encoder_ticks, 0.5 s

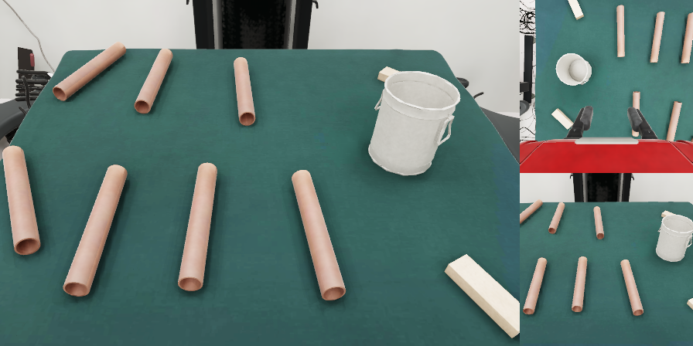R joints -4 -71 -2 117 1 36 89, 534 118 347, 20 2 -98, 9 -100 0, 42. Camera 1063 0 404, -73 3 -68, 0 100 3
2006,1243,2031,3382,2063,2453,3057,42

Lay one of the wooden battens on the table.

2042,1314,2038,3371,2032,2415,3050,42
